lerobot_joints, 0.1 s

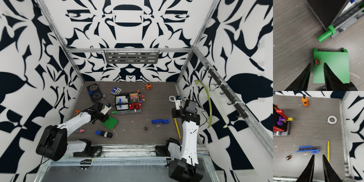R joints -22 52 53 -56 -16 -21, 237 -348 210, 62 3 -79, 7 -100 1, 20. L joints -16 75 37 -30 6 14, 257 207 56, 33 -21 -92, -53 -85 0, 36. Camera -129 -46 891, 63 -2 -77, -1 -100 1
{"right_j1.pos": -22.3, "right_j2.pos": 51.7, "right_j3.pos": 53.0, "right_j4.pos": -55.9, "right_j5.pos": -15.9, "right_j6.pos": -20.9, "right_grip.pos": 22, "left_j1.pos": -16.4, "left_j2.pos": 75.4, "left_j3.pos": 37.2, "left_j4.pos": -29.7, "left_j5.pos": 6.0, "left_j6.pos": 14.4, "left_grip.pos": 39}

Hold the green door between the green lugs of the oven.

{"right_j1.pos": -22.3, "right_j2.pos": 51.7, "right_j3.pos": 53.0, "right_j4.pos": -55.9, "right_j5.pos": -15.9, "right_j6.pos": -20.9, "right_grip.pos": 22, "left_j1.pos": -16.9, "left_j2.pos": 77.3, "left_j3.pos": 36.5, "left_j4.pos": -26.9, "left_j5.pos": 5.6, "left_j6.pos": 13.4, "left_grip.pos": 39}
